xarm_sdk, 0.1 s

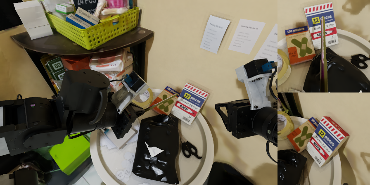R 218 -188 236, 78 23 -58, 28 -96 0, 44. L 212 33 195, 53 -67 -52, -80 -60 -3, 6. Camera -28 12 534, 68 7 -73, 9 -100 -1
right.set_servo_cartesian([218.4, -188.4, 235.8, -179.9, -54.8, 16.0])
right.set_gripper_position(392)
left.set_servo_cartesian([212.5, 33.4, 194.8, -176.8, -58.8, -55.6])
left.set_gripper_position(58)

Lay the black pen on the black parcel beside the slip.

right.set_servo_cartesian([218.3, -188.1, 235.7, -180.0, -54.8, 16.2])
right.set_gripper_position(394)
left.set_servo_cartesian([212.1, 29.4, 187.0, -177.3, -58.4, -56.1])
left.set_gripper_position(0)
